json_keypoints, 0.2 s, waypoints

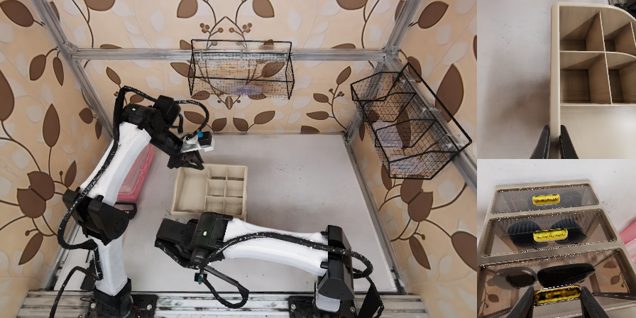R 163 36 214, 59 9 -80, 5 99 15, 47. L 337 70 279, -4 -62 -78, -100 6 0, 9. Camera -129 -58 883, 63 1 -78, 1 -100 -1
{"right": {"points": [92.4, 25.6, 310.0, 161.5, 3.4, 208.8, 165.0, 69.4, 218.7]}, "left": {"points": [341.5, 143.8, 372.8, 322.6, 70.4, 278.6, 351.7, 68.7, 278.7]}}

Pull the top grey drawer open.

{"right": {"points": [89.3, 25.3, 306.9, 156.8, 3.5, 205.4, 162.1, 63.8, 214.4]}, "left": {"points": [340.0, 141.5, 371.7, 322.0, 67.0, 278.7, 344.8, 65.4, 278.4]}}
